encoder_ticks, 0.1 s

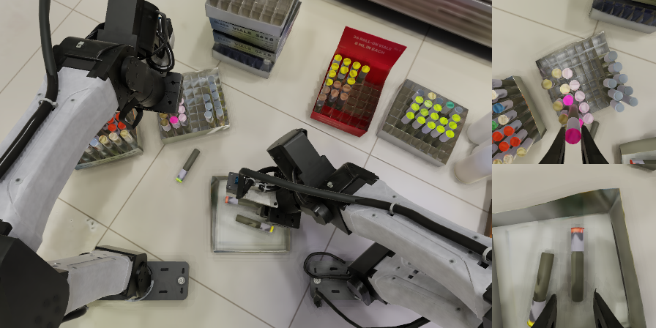R joints 39 68 26 -26 -19 -38, 143 -27 37, 7 48 -88, 99 -16 -1, 33. L joints -11 82 64 -51 0 0, 320 153 147, 37 -7 -93, -19 -98 0, 14. Camera 4 1 710, 31 1 -95, 0 -100 -1
2494,2821,2341,1752,1835,1621,33,1922,2981,2779,1473,2050,2047,14

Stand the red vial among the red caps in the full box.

2489,2831,2332,1769,1833,1621,32,1922,2993,2743,1507,2051,2044,7
